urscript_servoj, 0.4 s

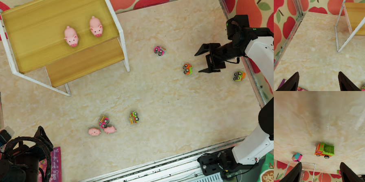R joints -14 120 92 -61 -27 80, 406 -326 68, 12 45 -89, -99 9 -9, 70. L joints 2 51 40 -27 -7 -5, 293 332 199, 79 15 -60, 18 -98 0, 70. Camera 235 -2 769, 18 -5 -98, -27 -96 0
servoj([-0.2530, 2.1002, 1.5994, -1.0633, -0.4793, 1.3879]) # right
rq_move(65) # right
servoj([0.0298, 0.8905, 0.7002, -0.4631, -0.1165, -0.0948]) # left
rq_move(66) # left

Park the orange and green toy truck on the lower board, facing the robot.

servoj([-0.2657, 2.1389, 1.6306, -1.1307, -0.5291, 1.4333]) # right
rq_move(64) # right
servoj([0.1802, 0.7994, 0.5783, -0.3926, 0.0174, -0.0041]) # left
rq_move(64) # left
